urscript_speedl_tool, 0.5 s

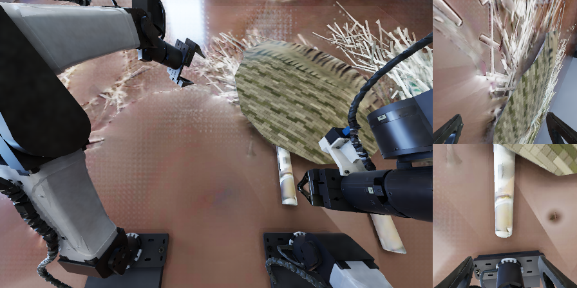R 230 302 34, 1 99 14, 100 0 -9, 72. L -73 304 451, 58 68 46, 50 -74 45, 93. Camera 451, 0 90 44, 100 0 0

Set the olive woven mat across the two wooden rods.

halt
